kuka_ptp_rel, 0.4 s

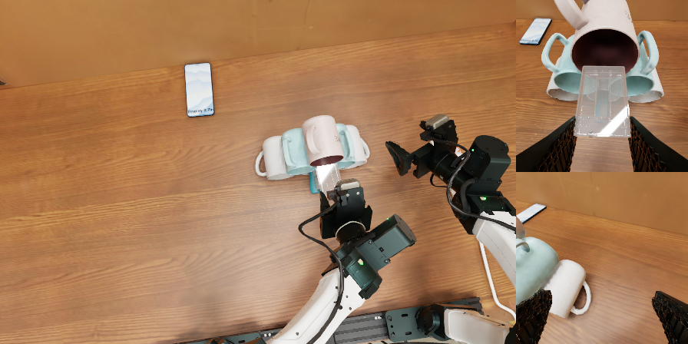R joints -11 90 45 10 -29 -19, 423 -254 157, 80 33 -50, 38 -92 -1, 96. L joints -60 104 71 -27 -44 -48, 313 -57 163, 79 3 -61, 3 -100 -1, 47. Camera 225 124 957, 20 -3 -98, -15 -99 0

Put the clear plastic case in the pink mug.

R: GRIP(96.8)
L: PTP_REL {A1 0.82, A2 0.48, A3 0.54, A4 0.58, A5 0.43, A6 0.97}
L: GRIP(2.0)
